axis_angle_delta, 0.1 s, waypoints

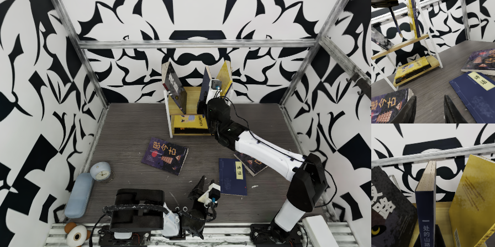R 458 -28 356, 99 8 -9, 7 -99 -11, 7. L 167 -26 157, 94 -33 2, -30 -89 -35, 34. Camera -120 67 891, 62 -1 -78, -1 -100 0

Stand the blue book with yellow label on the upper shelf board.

right position: 0.1 0.2 -0.2; rotation: 0.40 -0.67 -0.62 8.5; gripper: 0.0
left position: 0.0 0.0 0.1; rotation: -0.16 -0.17 0.97 0.4; gripper: 3.4
